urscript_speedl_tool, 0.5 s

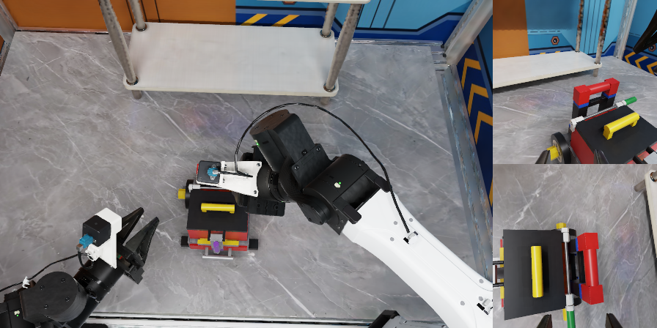R 4 662 288, -51 78 36, 10 -36 93, 39. L -154 699 232, 54 8 84, 84 -7 -54, 31. Camera 890, 2 90 43, 100 -2 0

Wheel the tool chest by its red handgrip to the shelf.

speedl(in_tool([0.017, 0.005, 0.017, -0.07, -0.26, -0.14]), a=5) # right
rq_move(147) # right
speedl(in_tool([0.027, -0.109, -0.014, -0.17, 0.03, 0.04]), a=5) # left
rq_move(171) # left
